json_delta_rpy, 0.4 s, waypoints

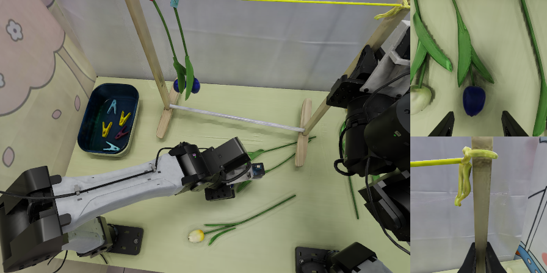R 342 -217 401, 99 -16 -2, -16 -99 4, 12. L 177 -10 63, 7 -31 -95, -98 -21 0, 56. Camera 54 5 718, 36 8 -93, 11 -99 -4

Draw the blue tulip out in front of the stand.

{"right": {"position": {"x": 0.0, "y": -0.1, "z": 0.0}, "rotation": {"roll": -0.1, "pitch": 0.1, "yaw": 0.0}, "grip": 0.00}, "left": {"position": {"x": 7.6, "y": -6.3, "z": -36.2}, "rotation": {"roll": -0.2, "pitch": -0.1, "yaw": -1.1}}}
